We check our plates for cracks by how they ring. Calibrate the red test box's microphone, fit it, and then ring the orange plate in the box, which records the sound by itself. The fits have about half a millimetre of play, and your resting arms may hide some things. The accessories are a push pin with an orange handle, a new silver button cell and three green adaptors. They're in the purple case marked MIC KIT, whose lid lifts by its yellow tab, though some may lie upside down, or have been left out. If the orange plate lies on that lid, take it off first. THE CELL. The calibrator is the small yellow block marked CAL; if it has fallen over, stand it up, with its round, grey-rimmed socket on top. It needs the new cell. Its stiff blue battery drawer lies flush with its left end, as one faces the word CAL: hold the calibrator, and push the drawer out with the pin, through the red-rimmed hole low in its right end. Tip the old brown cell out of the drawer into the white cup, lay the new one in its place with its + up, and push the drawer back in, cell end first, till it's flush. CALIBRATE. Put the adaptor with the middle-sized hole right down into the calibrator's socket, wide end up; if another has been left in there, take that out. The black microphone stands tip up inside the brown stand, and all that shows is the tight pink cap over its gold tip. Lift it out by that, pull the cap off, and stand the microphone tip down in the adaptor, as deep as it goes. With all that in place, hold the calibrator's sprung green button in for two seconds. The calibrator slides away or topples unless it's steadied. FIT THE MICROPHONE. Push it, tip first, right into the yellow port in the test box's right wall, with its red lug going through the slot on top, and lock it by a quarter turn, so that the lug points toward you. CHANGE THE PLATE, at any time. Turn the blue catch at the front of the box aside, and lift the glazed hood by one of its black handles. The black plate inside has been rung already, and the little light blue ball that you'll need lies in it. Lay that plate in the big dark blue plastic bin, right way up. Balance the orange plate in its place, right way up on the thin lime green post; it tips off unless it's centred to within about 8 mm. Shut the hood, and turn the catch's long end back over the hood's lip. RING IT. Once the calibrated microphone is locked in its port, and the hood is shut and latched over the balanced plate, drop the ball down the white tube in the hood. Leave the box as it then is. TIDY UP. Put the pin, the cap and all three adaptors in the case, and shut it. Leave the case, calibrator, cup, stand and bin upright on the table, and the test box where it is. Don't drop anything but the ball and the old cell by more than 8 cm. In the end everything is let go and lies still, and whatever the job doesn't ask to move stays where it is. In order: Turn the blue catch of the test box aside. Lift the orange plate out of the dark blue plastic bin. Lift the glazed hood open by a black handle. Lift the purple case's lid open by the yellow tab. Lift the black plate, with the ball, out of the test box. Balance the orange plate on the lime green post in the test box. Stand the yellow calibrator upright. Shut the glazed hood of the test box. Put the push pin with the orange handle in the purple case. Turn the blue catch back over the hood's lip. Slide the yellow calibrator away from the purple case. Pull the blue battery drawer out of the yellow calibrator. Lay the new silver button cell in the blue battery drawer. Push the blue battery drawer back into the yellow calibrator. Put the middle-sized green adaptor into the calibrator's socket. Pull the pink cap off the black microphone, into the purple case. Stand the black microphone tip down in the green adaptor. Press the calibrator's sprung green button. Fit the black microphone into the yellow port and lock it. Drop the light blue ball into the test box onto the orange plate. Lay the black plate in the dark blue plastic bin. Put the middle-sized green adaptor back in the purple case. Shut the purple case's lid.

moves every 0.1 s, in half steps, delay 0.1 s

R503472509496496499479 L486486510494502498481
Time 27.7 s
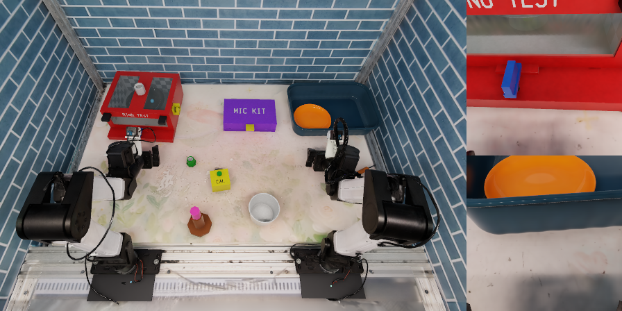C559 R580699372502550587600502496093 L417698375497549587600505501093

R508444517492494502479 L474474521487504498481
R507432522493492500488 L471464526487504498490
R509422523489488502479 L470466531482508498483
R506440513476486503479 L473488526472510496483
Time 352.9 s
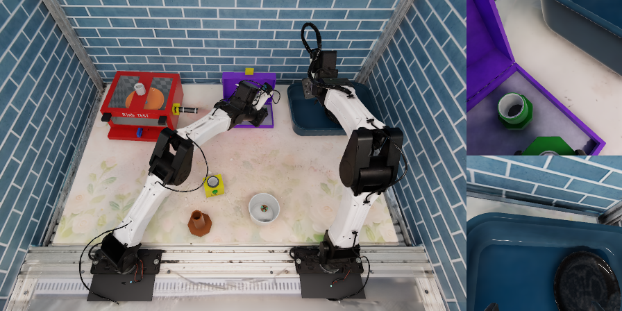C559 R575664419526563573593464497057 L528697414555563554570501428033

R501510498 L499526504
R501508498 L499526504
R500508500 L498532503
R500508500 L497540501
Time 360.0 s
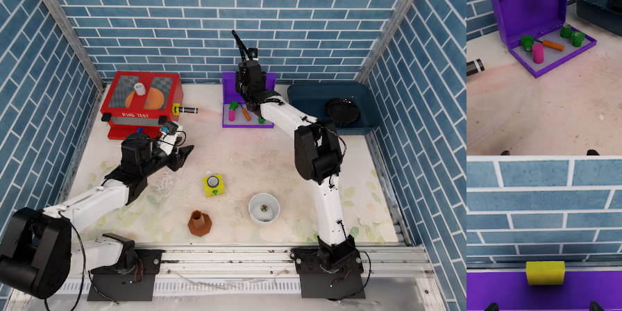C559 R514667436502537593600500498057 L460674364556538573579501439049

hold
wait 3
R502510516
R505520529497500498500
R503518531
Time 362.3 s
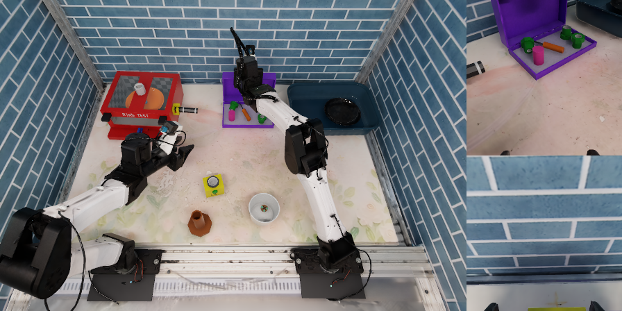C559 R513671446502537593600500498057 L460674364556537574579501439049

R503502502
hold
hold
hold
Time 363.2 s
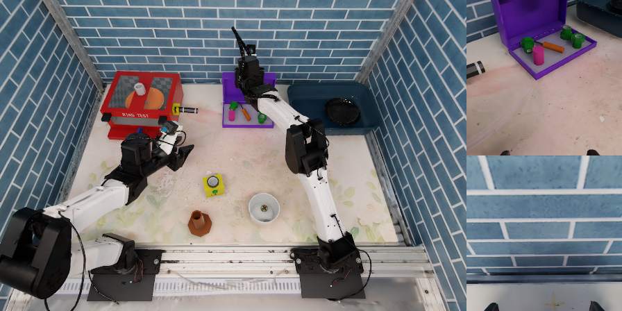C559 R513672447502538593600499499042 L460674364556537574579501439049

R500498500502500501481
R498498499502498501491
R497498501502498501491
R498498499502500501491
R498490477519500500490
R497482457536500500490
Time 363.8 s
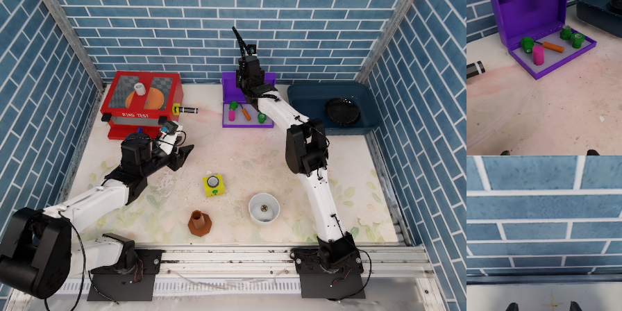C559 R514672447502537593600499498032 L460674364556537574579501439049

R496478437548500500490
R495478432550500500490
R495488432550500500490
R495496432549502499490
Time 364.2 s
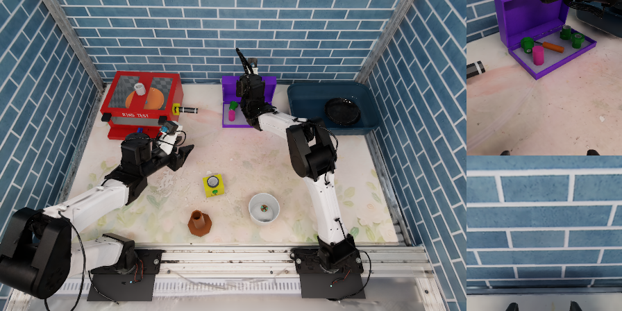C559 R514671438501513599600500499032 L460674364556537574579501439049

R499502437549502499490
R501510441547502498490
R500506460534502499523
R499504476522502500523
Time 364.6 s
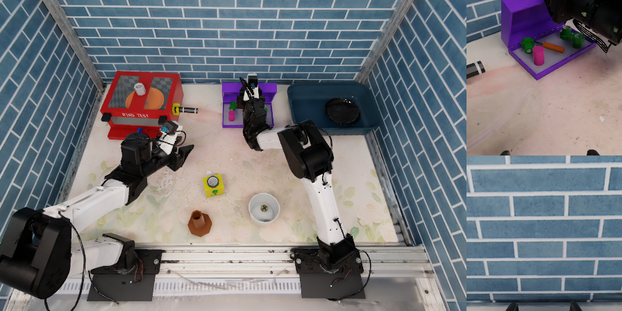C559 R514673428500486599600500500038 L460674364556537574579501439049

R499498490510502499516
R501494496
hold
R498506499
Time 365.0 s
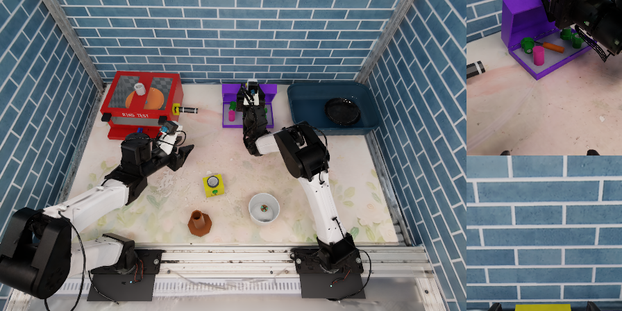C559 R514671427501481598600500499053 L460674364556537574579501439049

R496492507483502501500
R495476516470502502500
R497472529456502502500
R502462540448502502500
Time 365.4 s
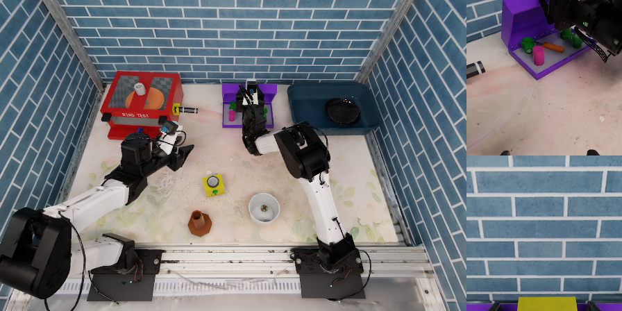C559 R513673429501492600600498499053 L460674364556537574579501439049

R507484550445502504500
R511512555440502504500
R517534550437502501500
R515550539435500500500
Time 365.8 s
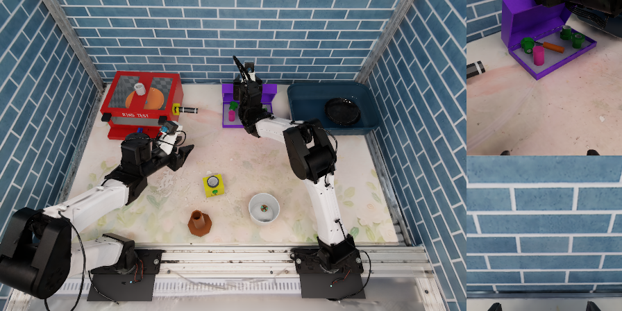C559 R512666438502513599600500498053 L460674364556537574579501439049

R512580515432500498500
R509606494429498499500
R508594469443500499500
R509564458463500502500
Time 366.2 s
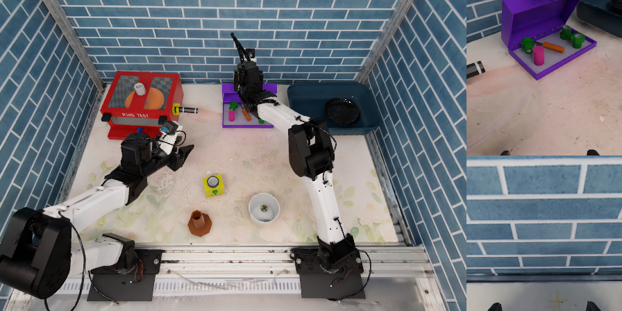C559 R512672441500537593600500499053 L460674364556537574579501439049

R510548442478502500500
R509556425482502498500
R511560421487504498500
R511558426493504500500
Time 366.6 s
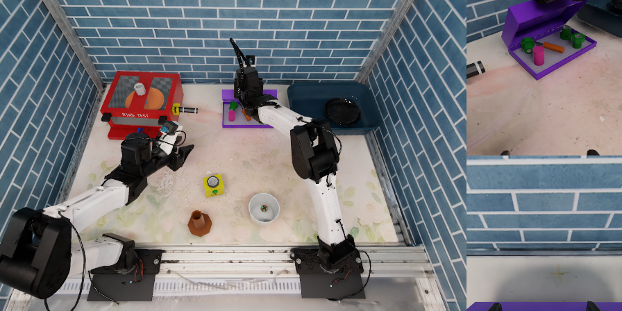C559 R512675434499540592600500501053 L460674364556537574579501439049

R512560431496504499500
R511558436498506499500
R513550444503506499500
R512532453508506503500
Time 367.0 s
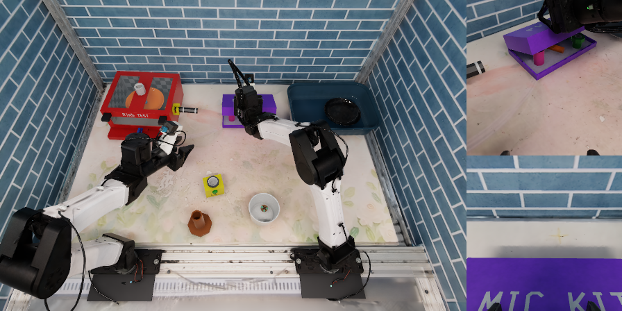C559 R512689421499544590600498501054 L460674364556537574579501439049

R512498472511506505500
R507474486517508507500
R508470488517506507500
R507476486514506507500
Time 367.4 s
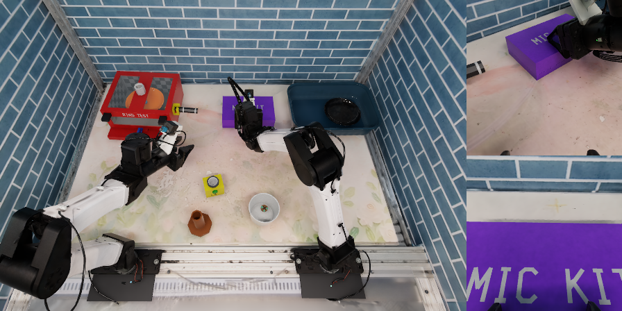C559 R512696416500541591600498501054 L460674364556537574579501439049

R505482484511504505500
R505482489506504502500
R506486492
R507492493
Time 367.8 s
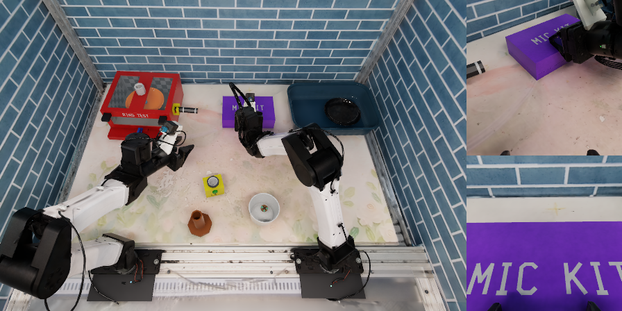C559 R512696415500537593600500500054 L460674364556537574579501439049

R509498494
R510504492
R510508492
R509508494
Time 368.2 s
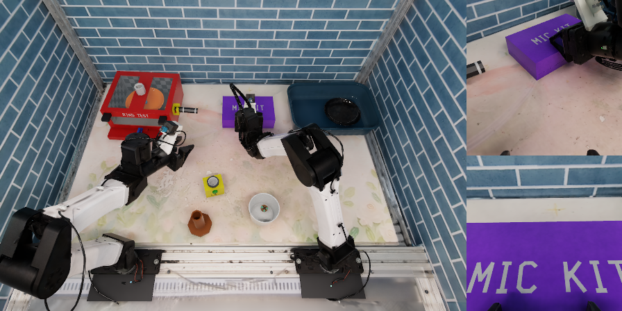C559 R513696414500536593600501500054 L460674364556537574579501439049

R509508494
R509508494497504498500
R509508494497504498500
R509508494495504497500
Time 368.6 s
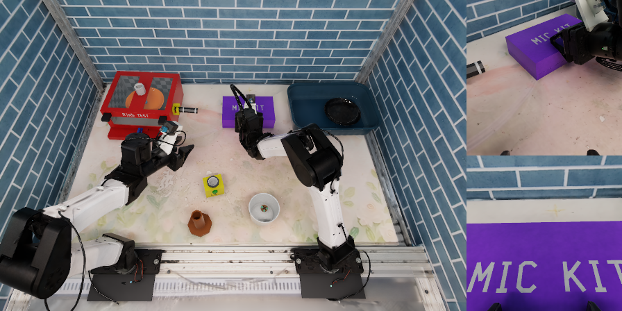C559 R513696414500535594600501500054 L460674364556537574579501439049

R508508496495504497500
R508508496497504498500
R508508496
R508508496
R505508496
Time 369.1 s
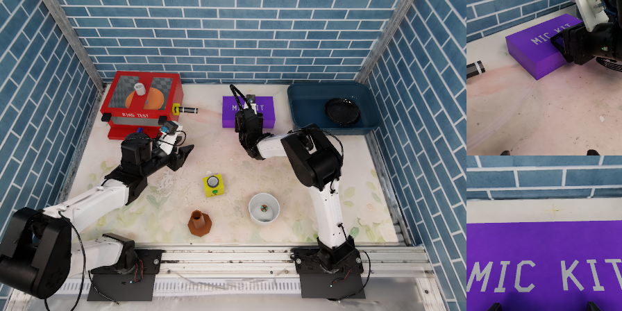C559 R513696414501535594600500499054 L460674364556537574579501439049

R505508496
R505508496
R505508496
R505508496
R504508498
R502508497
R502508497
R502508497
R502508497
R501506498
R501506498
R501506498
R499504497
R501504498
R500504500
R500504500
R498504499
R500504500
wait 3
R498482492
R499460487
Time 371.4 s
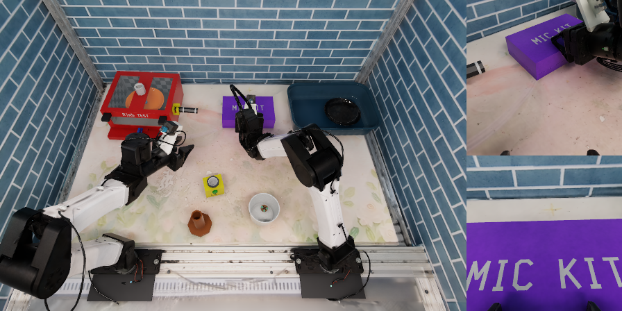C559 R513696414502536593600500498054 L460674364556537574579501439049

R500460478
R497462479
R492460483508498503500
R489458488509498504500
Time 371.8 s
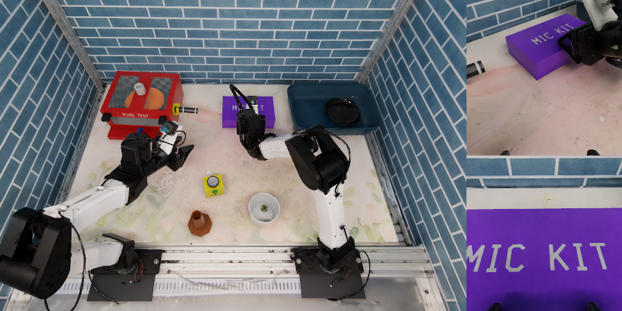C559 R515696410503541591600497497054 L460674364556537574579501439049

R488456490511498505500
R485454490513498506500
R485454490513498506500
R484454495512498508500
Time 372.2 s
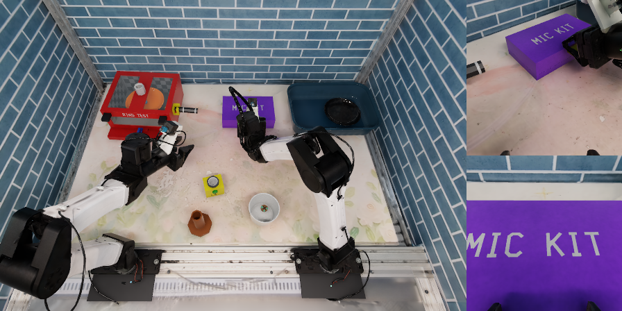C559 R516696406504542591600496497054 L460674364556537574579501439049

R483452503513498509500
R483438515518498512500
R481420526525498517500
R479416529528500519500
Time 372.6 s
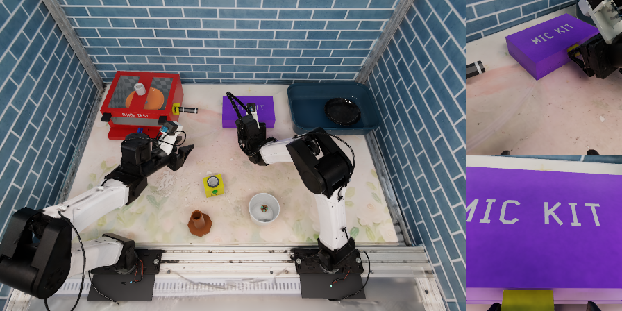C559 R516700402506548588600491498054 L460674364556537574579501439049

R479416529528500519500
R479416529528500519500
R480420527527500518500
R482430524523500515500
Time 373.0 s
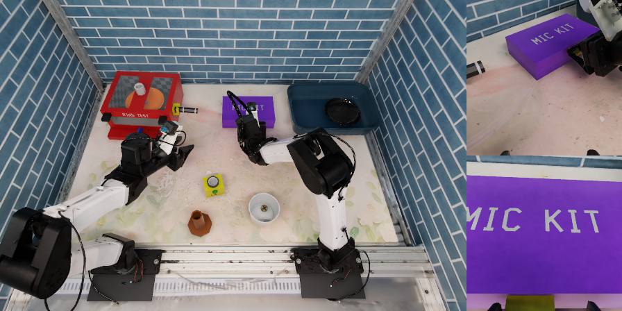C559 R516696404504544590600494498054 L460674364556537574579501439049

R486450517518500512500
R491474511510500507500
R497494505
hold
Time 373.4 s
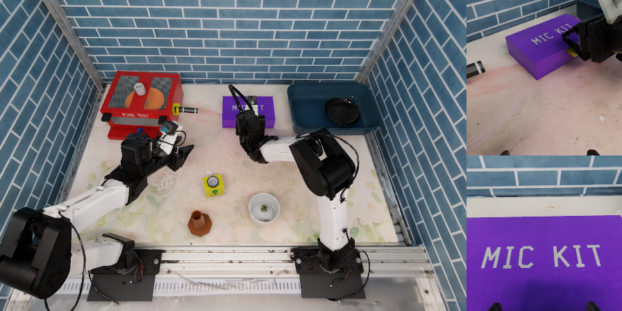C559 R514689406502537593600500498054 L460674364556537574579501439049

R500506500
R501508498
R501508498
R501508498
R501508498
R501508498
R501508498
R501508498
R501508498
R501506498
R501506498
R501506498
R501506498
R503506499
R500506500
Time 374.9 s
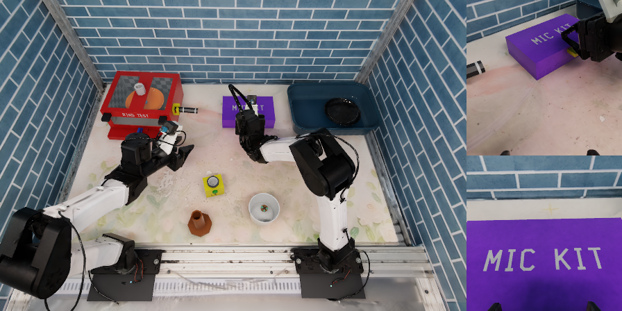C559 R513689406502537593600500498054 L460674364556537574579501439049

R500504500
R500504500
hold
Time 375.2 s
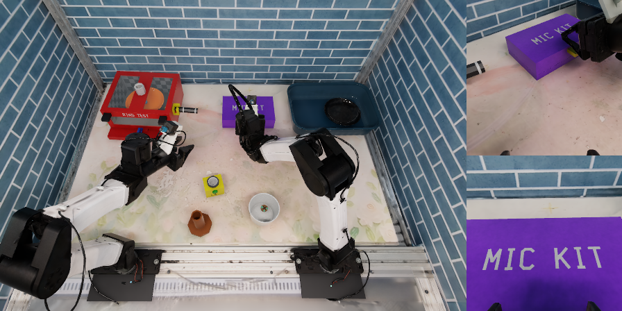C559 R514689406502537593600499498054 L460674364556537574579501439049

done
